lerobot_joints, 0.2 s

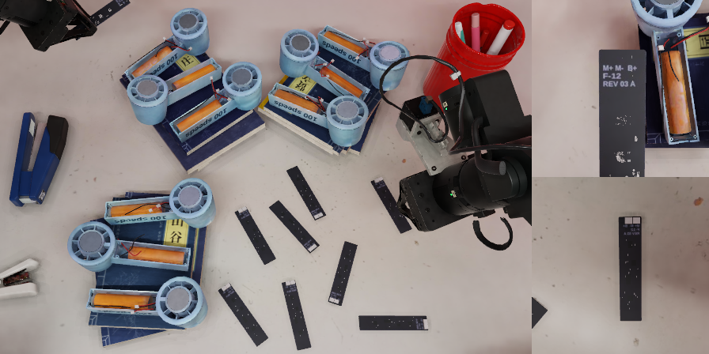R joints 17 75 52 -49 -4 -4, 261 -214 104, 28 16 -95, 38 -93 -5, 42. L joints 1 122 114 -56 26 53, 513 241 163, 40 -43 -81, -82 -56 -11, 19. Camera -2 -3 711, 44 -2 -90, -2 -100 1
{"right_j1.pos": 17.2, "right_j2.pos": 74.7, "right_j3.pos": 52.0, "right_j4.pos": -48.8, "right_j5.pos": -4.4, "right_j6.pos": -4.3, "right_grip.pos": 45, "left_j1.pos": 0.8, "left_j2.pos": 122.4, "left_j3.pos": 114.4, "left_j4.pos": -56.1, "left_j5.pos": 25.6, "left_j6.pos": 52.6, "left_grip.pos": 20}

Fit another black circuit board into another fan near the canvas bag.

{"right_j1.pos": 18.4, "right_j2.pos": 74.3, "right_j3.pos": 51.2, "right_j4.pos": -47.8, "right_j5.pos": -1.4, "right_j6.pos": -4.2, "right_grip.pos": 47, "left_j1.pos": 0.6, "left_j2.pos": 124.0, "left_j3.pos": 116.0, "left_j4.pos": -55.1, "left_j5.pos": 23.5, "left_j6.pos": 49.3, "left_grip.pos": 0}
